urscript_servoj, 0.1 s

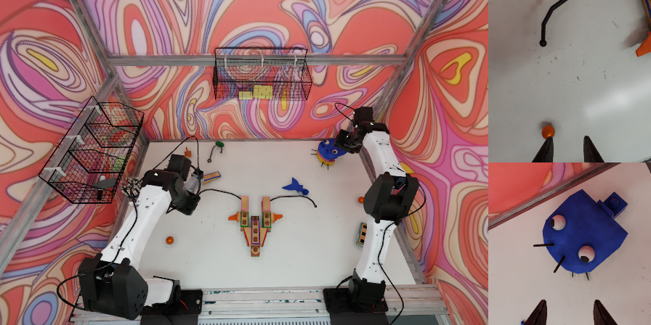R joints -7 129 126 -55 -5 19, 559 -357 167, 53 3 -85, -34 -91 -25, 40. L joints -11 77 70 -69 0 16, 267 255 175, 24 -5 -97, -43 -90 -6, 27. Camera -116 69 891, 63 -1 -78, -1 -100 0
servoj([-0.1283, 2.2503, 2.2044, -0.9682, -0.0930, 0.3271]) # right
rq_move(144) # right
servoj([-0.1836, 1.3432, 1.2289, -1.2058, 0.0001, 0.2780]) # left
rq_move(181) # left

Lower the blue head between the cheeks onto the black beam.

servoj([-0.1432, 2.3827, 2.3145, -0.9860, -0.0547, 0.4237]) # right
rq_move(143) # right
rq_move(180) # left
